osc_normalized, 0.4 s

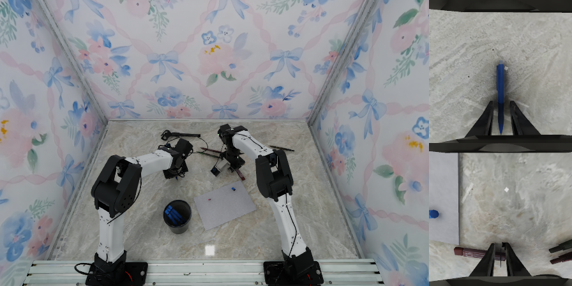R 425 -113 15, -1 -1 -100, 78 62 -1, 19. L 412 152 14, 37 17 -91, 39 -92 -1, 28. Camera -126 -18 888, 63 -1 -78, -1 -100 1

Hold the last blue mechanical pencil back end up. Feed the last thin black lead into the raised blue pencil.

[-0.001, -0.005, -0.006, -0.009, 0.000, 0.003, 0.66, 0.002, -0.006, 0.006, -0.011, -0.009, 0.003, 0.47]
